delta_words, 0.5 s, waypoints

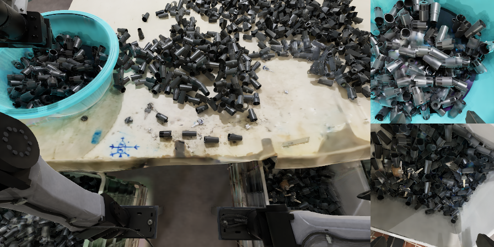R 556 567 -24, -1 100 -1, 49 0 -87, 91. L -380 314 376, -21 86 47, 98 17 13, 59. Camera 563, -1 91 42, 100 1 0

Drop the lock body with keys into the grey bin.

R left 7 up 38 away 6 cw 1 tipleft 1 open 1 L right 0 tipaway 0 open 1
